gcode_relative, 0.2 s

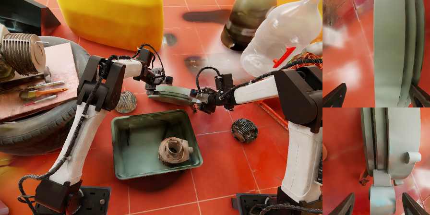R 449 -149 117, 39 35 -86, 92 -24 32, 71. L 533 56 121, 19 -61 -77, -93 14 -34, 93. Camera 33 80 797, 48 -4 -88, 4 -100 6

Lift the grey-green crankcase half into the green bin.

T1 G91 G1 X0.0 Y0.2 Z0.4 A0.0 B0.0 C0.0 S72.2
T2 G91 G1 X0.1 Y0.0 Z0.3 A-0.2 B0.1 C0.0 S93.9
